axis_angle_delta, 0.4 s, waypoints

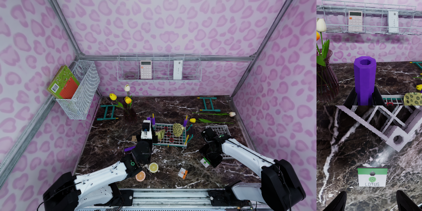R 188 -223 52, 0 1 -100, -80 -59 0, 67. L 297 113 267, 100 -8 -2, -8 -100 -1, 19. Camera -81 59 886, 63 1 -77, 0 -100 -1

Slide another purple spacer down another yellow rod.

right position: 0.0 0.0 0.0; rotation: -0.94 0.33 -0.04 0.1; gripper: 6.8
left position: -0.9 -0.3 -2.1; rotation: -0.66 -0.75 0.03 2.8; gripper: 0.0
